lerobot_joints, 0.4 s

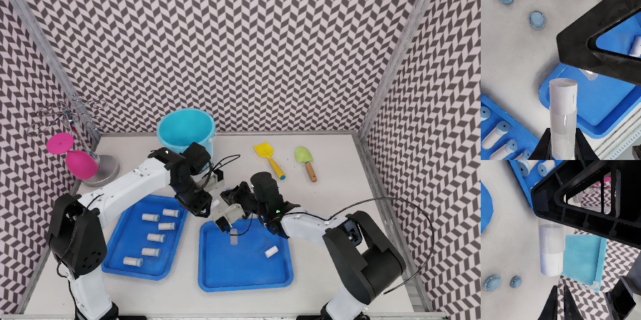R joints 33 93 46 22 -21 -98, 345 -4 141, 50 76 -41, 25 33 91, 7. L joints -34 107 92 -67 14 6, 291 57 132, -4 -27 -96, -66 -72 23, 22. Camera -124 -63 881, 64 1 -77, 0 -100 -1
{"right_j1.pos": 33.4, "right_j2.pos": 93.3, "right_j3.pos": 46.0, "right_j4.pos": 21.6, "right_j5.pos": -21.0, "right_j6.pos": -98.4, "right_grip.pos": 8, "left_j1.pos": -34.3, "left_j2.pos": 106.6, "left_j3.pos": 91.9, "left_j4.pos": -67.5, "left_j5.pos": 13.6, "left_j6.pos": 6.0, "left_grip.pos": 24}

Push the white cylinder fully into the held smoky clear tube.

{"right_j1.pos": 35.5, "right_j2.pos": 93.9, "right_j3.pos": 45.8, "right_j4.pos": 21.4, "right_j5.pos": -18.2, "right_j6.pos": -97.3, "right_grip.pos": 6, "left_j1.pos": -34.3, "left_j2.pos": 106.6, "left_j3.pos": 91.5, "left_j4.pos": -67.5, "left_j5.pos": 13.7, "left_j6.pos": 6.0, "left_grip.pos": 19}
